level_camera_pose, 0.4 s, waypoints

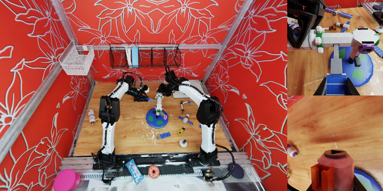R 136 708 619, -44 83 34, 86 50 -11, 48. L 27 701 550, 85 52 -11, -13 1 -99, 31. Camera 863, 0 77 64, 100 -1 0
R534677405456583534586550489048 L507675387585552489487501401031

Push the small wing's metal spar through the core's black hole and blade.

R534677406458582538587549490004 L508676387586550488486500401000
